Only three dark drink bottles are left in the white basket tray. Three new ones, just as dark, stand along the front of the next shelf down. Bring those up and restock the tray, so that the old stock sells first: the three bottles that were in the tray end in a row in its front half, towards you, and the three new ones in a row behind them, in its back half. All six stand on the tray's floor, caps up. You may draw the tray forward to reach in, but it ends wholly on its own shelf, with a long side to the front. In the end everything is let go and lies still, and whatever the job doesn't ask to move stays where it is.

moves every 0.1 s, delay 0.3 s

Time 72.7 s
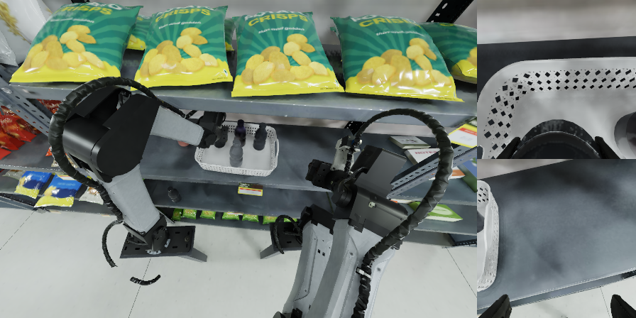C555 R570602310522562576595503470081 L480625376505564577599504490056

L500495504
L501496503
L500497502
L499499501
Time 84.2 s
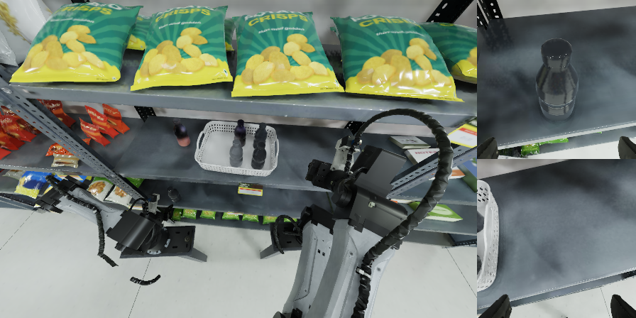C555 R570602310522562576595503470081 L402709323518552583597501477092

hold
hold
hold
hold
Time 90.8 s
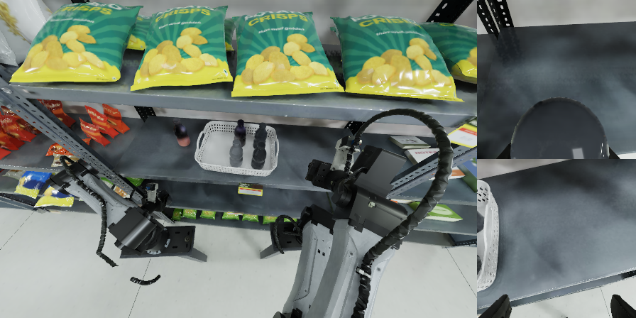C555 R570602310522562576595503470081 L397698329511556582599499488055

L490425481501494493490
L494424489502495492490
L499425494501495490490
L501427495501493489490
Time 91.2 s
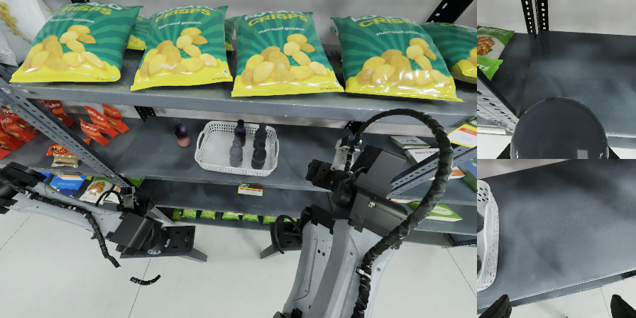C555 R570602310522562576595503470081 L385676317498556583600501502055

L505427498502492489490
L507427500503491489490
L515426509505494491490
L522425518507498494490
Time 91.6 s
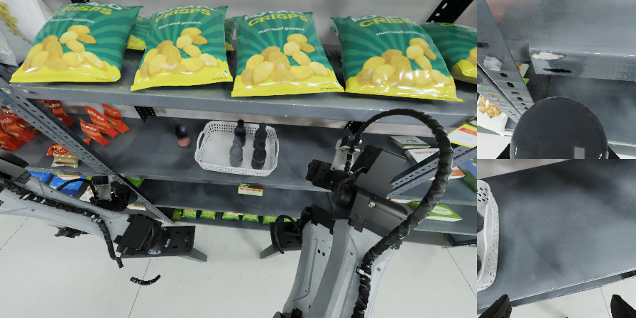C555 R570602310522562576595503470081 L379648317490553584600506507055

L543438532509507492490
L558451540510514490490
L572468542509521486490
L577475541508524485490
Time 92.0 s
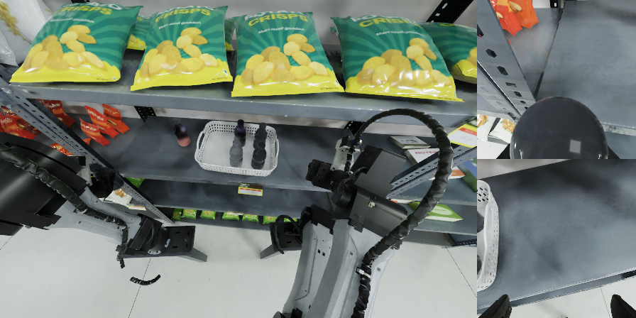C555 R570602310522562576595503470081 L382620323486544589599512510055

L579474537509527487490
L579471534510529489490
L579465528512529491490
L578461524512530493490
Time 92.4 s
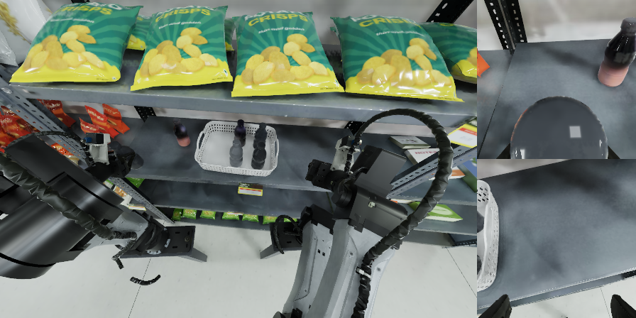C555 R570602310522562576595503470081 L403612336511537592599503487055

L578460518512528493490
L577460515511527493490
L576472515505522494490
L575484515500518494490
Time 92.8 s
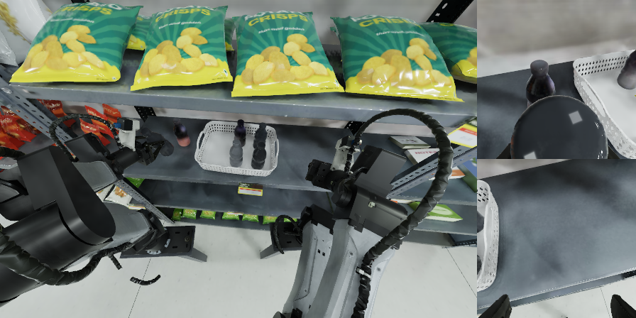C555 R570602310522562576595503470081 L434603345550524583586495450055

L564502523494507499490
L551514534491496503490
L530517545492484509490
L514516552495477513490
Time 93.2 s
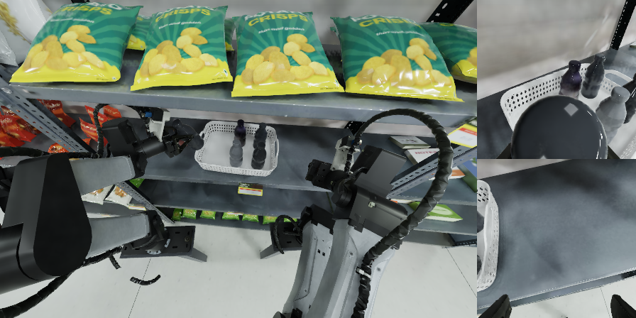C555 R570602310522562576595503470081 L464600346575519563566488426055

L499512555497471516490
L493512554497468517490
L490510551497467516490
L490509549497466514490
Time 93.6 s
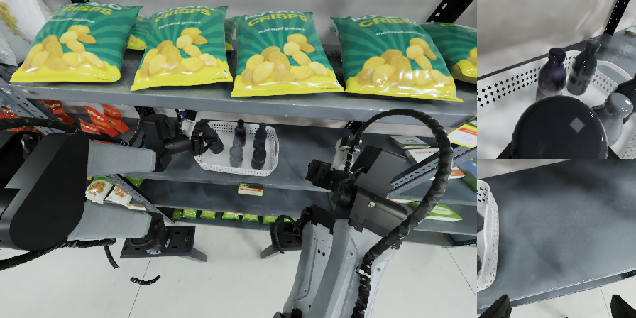C555 R570602310522562576595503470081 L476608352571532563569485429055

L488506546497466512490
L488502544498466510490
L487500541499467509490
L487500538500468507490
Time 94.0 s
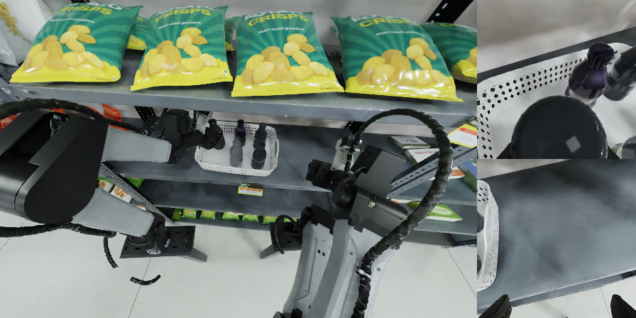C555 R570602310522562576595503470081 L480614364548547574586493449055

L487502534501470506490
L488504530502472506490
L489506527503476505490
L490507524503480504490
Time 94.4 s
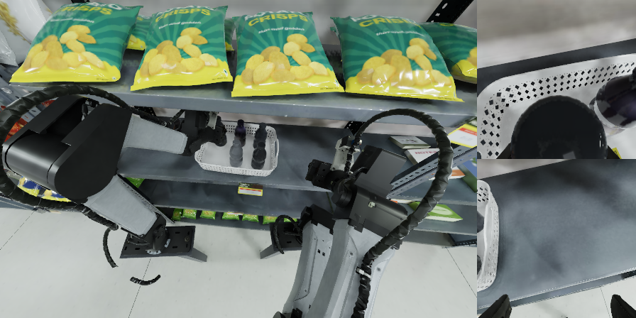C555 R570602310522562576595503470081 L482618372527554580595497469055

L489506519504484504490
L489504516505487503490
L489502513505490503490
L489505510504491504490
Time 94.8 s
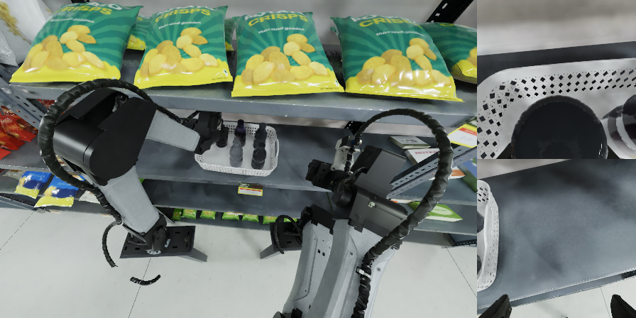C555 R570602310522562576595503470081 L482624376515557581598500482055

L489505508502492504490
L489505506501492504490
L489505505501492505490
L489505505501493505490
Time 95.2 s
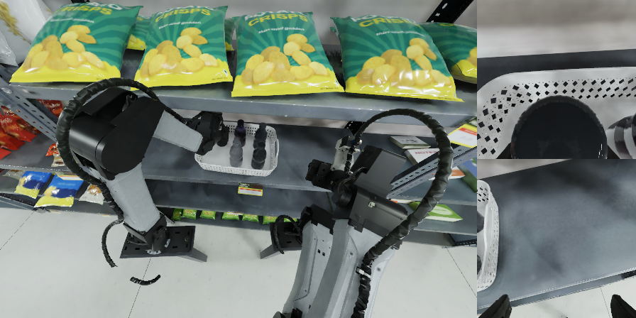C555 R570602310522562576595503470081 L482625378514554583599499484055

L489504505501493505490
L489505505500493505490
L489505504500493505490
L490504502500494504490
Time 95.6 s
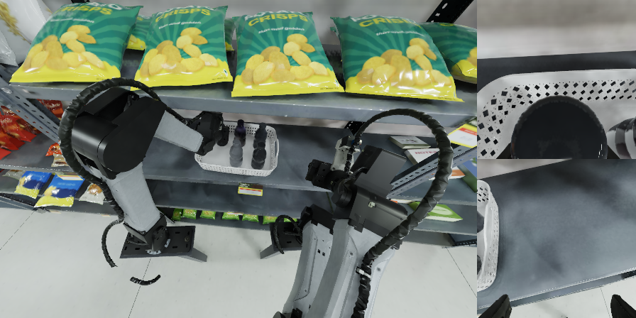C555 R570602310522562576595503470081 L482625378513554583599499485055

L491504500499496503490
L493504499499497503490
L495504499
L497504498
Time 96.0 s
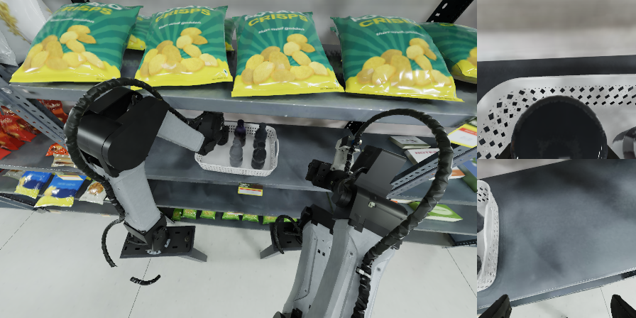C555 R570602310522562576595503470081 L481625379508553585599502489055

L498504498
L499504498
L500504498
L500504498
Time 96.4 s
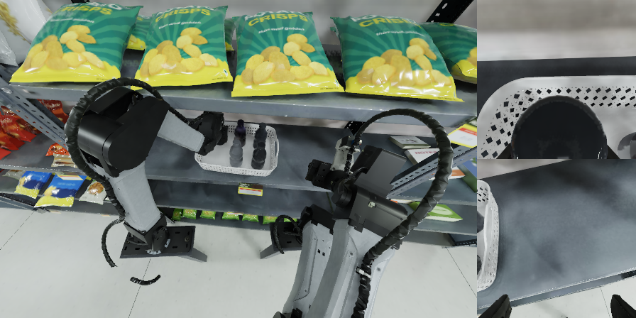C555 R570602310522562576595503470081 L480625379506552585600503491055

L500503498
L500503498
L499503498
L500503498
L500503498
L500503498
L499503498
L499503498
L500503498
L500503498498500500527
L500503498498500500527
L500503499499500500523
L502494503503500498500
L503489506505500497500
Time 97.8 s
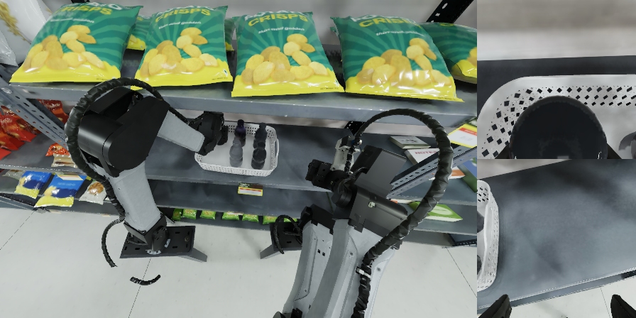C555 R570602310522562576595503470081 L479627378505556583599505491080

L503488506505500497500
L502487502505500497500
L501487497504500498500
L498485483502501499500
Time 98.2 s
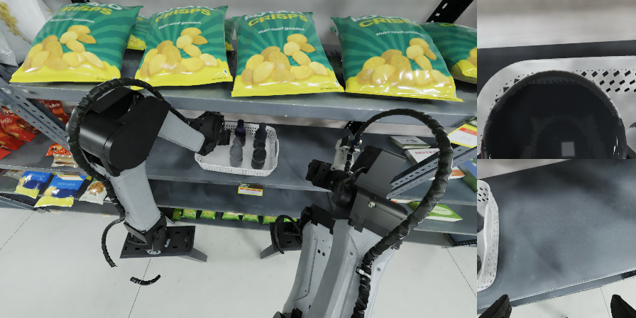C555 R570602310522562576595503470081 L479628377505557582599505491080

L496480472500503499500
L488471461500506498500
L480469455499508498500
L461477454496507499500
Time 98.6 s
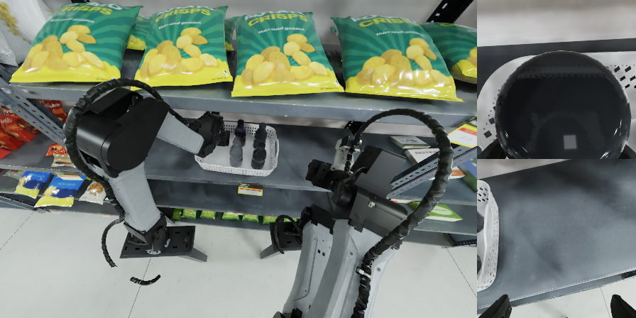C555 R570602310522562576595503470081 L478628375505557582599506490080

L444485456494505499500
L433493467493501499512
L433499473493500499512
L443501484494499499507
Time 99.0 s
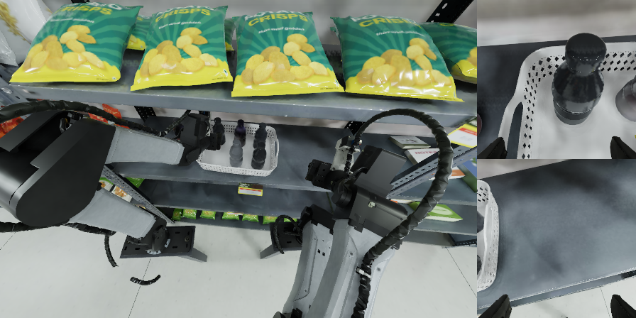C555 R570602310522562576595503470081 L465617361508556583599504488080

L451502491496499499500
L468504500497501499500
L478504507498501499500
L493505510498503499500
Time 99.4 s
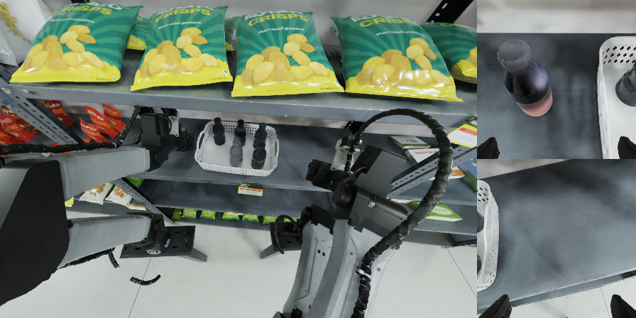C555 R570602310522562576595503470081 L440615356499559581600504499092

L500499513500504499500
L503491512503504499500
L503487510505503498500
L502486509505502498500
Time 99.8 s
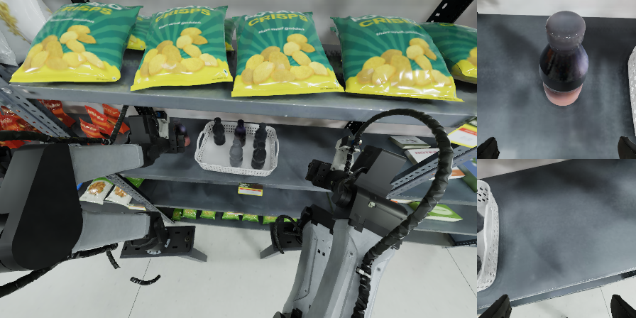C555 R570602310522562576595503470081 L434621356497564576600504500092

L502487508505502498500
L502487508504502498500
L502487508504502498500
L502489507504502499500
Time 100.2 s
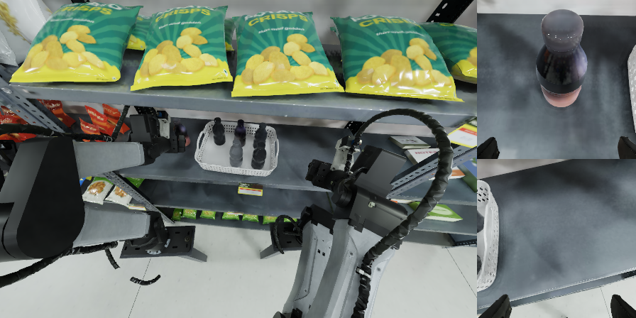C555 R570602310522562576595503470081 L434621357498564577600504499092

L501493504503501499500
L501497501
hold
hold
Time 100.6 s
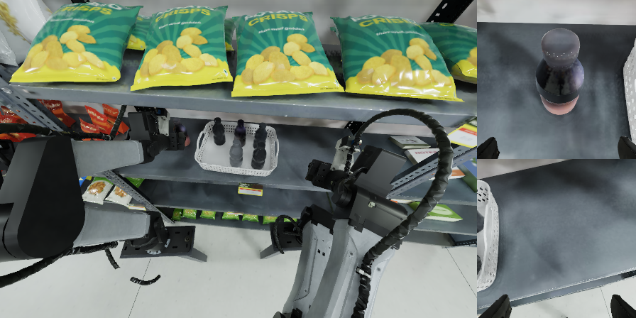C555 R570602310522562576595503470081 L435618359500562579600502498092

hold
L499499506501500500500
L499498513503499501500
L500505525
L501512534501499500500
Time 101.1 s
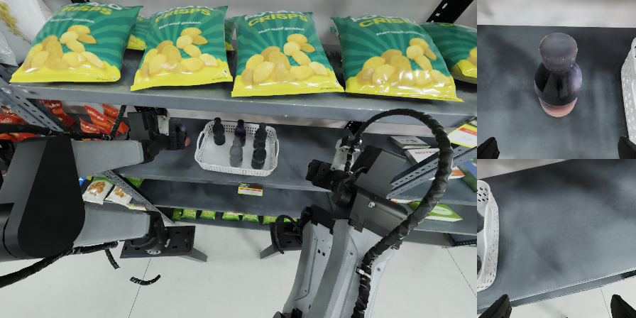C555 R570602310522562576595503470081 L435618359501561579600502498092

L502516538
L503516539500499500500
L503512533
L502511528
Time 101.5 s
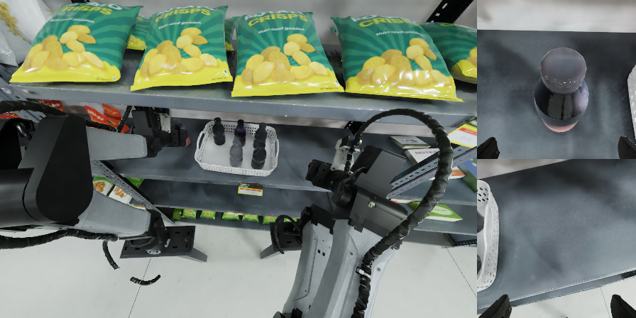C555 R570602310522562576595503470081 L434622368501562579600502497092

L502509518
L502508512
L502505507
L501503504
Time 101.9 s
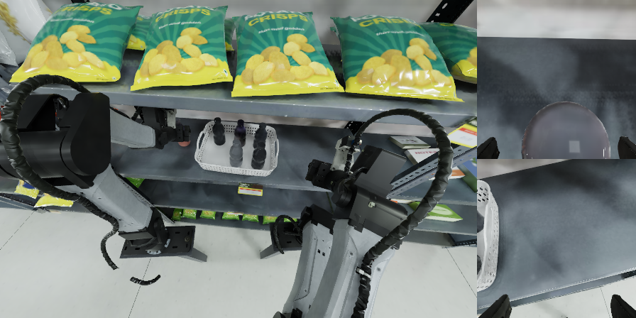C555 R570602310522562576595503470081 L435625377502561579600501497092

L501503502
L501504501
L501505501
L501505500
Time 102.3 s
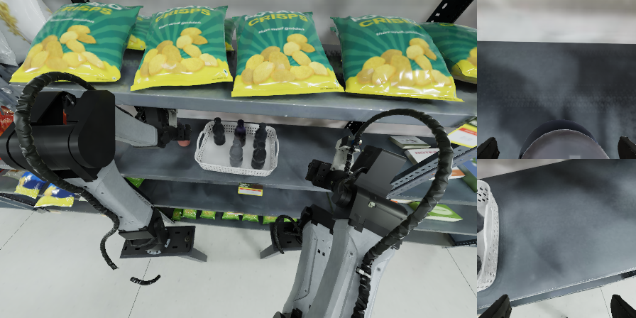C555 R570602310522562576595503470081 L435626379502560580600501497092

L501505500498499501460
L500503500498499501460
L499502500499500500460
L499502499499500500460
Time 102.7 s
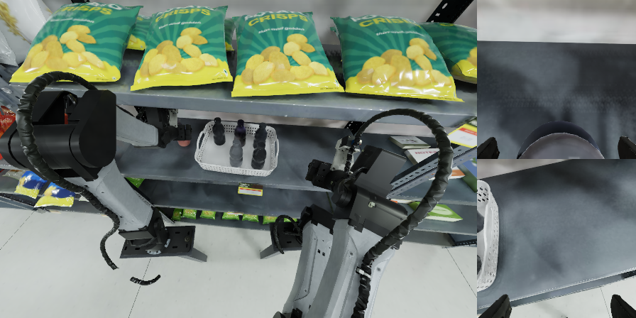C555 R570602310522562576595503470081 L436626379501560580600502497075

L500502499499500500460
L500502499499500500460
L500502499499500500460
L500501497497500500490
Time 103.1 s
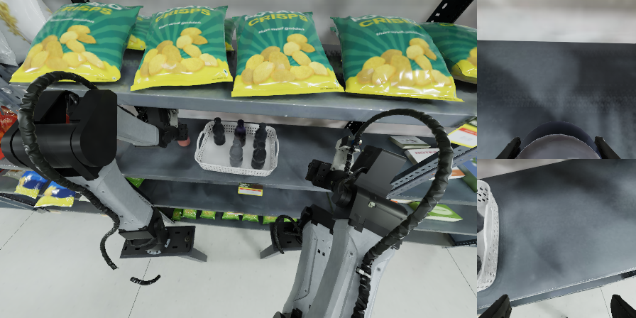C555 R570602310522562576595503470081 L436626379500561580600502498056

L500501495496500500490
L500490496497500500490
L500480496
L500474497500500500490
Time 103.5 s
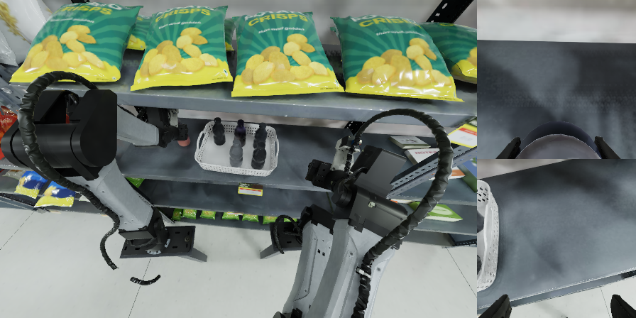C555 R570602310522562576595503470081 L436626379501561579600502498056

L500468499
L500468503506500500490
L500468507508500501490
L500470508509500501490
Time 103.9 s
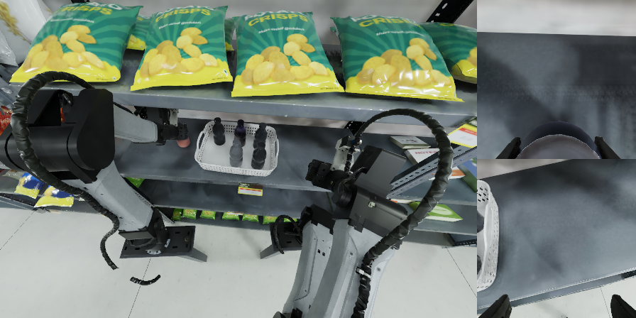C555 R570602310522562576595503470081 L436626377501567574600502498056

L500472508509500501490
L500471509509501500490
L500470509510501500490
L501472509509501500490
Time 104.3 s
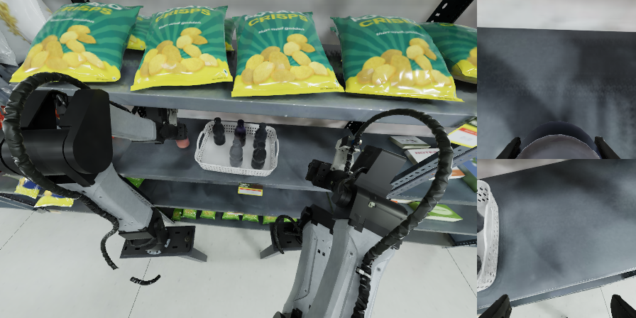C555 R570602310522562576595503470081 L435625376500568573600502498056

L500479507507500500490
L500489506504500500490
L500497503
hold
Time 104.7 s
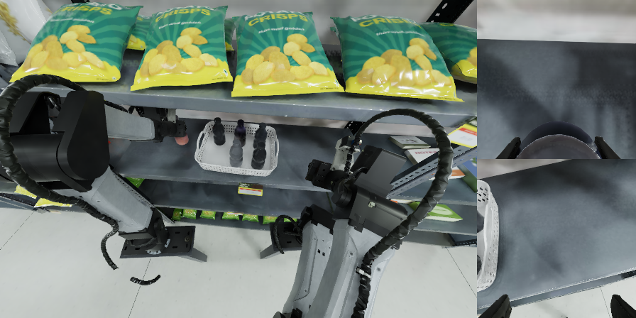C555 R570602310522562576595503470081 L435619378500563578600502498056

hold
hold
hold
L499497501502499502490
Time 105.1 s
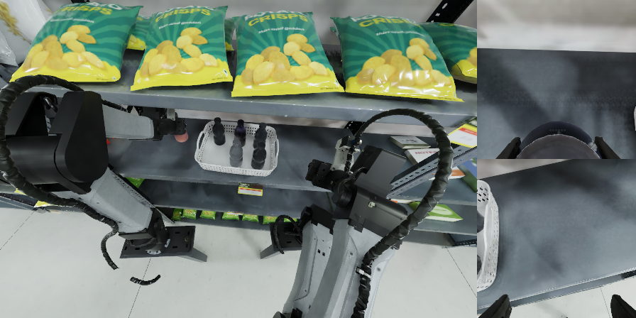C555 R570602310522562576595503470081 L435618379500562579600503498056

L498493501505498503490
L500486498509496505490
L502481494513495507490
L507474485518494508490
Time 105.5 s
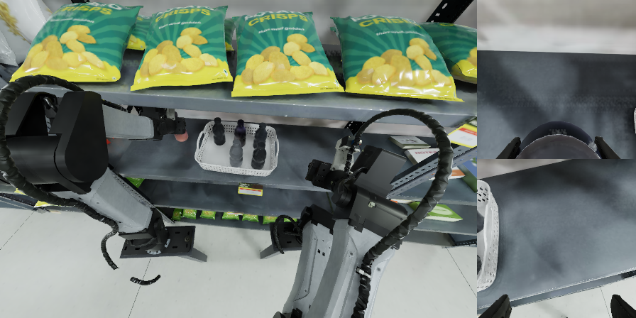C555 R570602310522562576595503470081 L435617379499560580600503499056

L509468481522492508490
L518462473525494505490
L526457467527495501490
L538462465523501495490
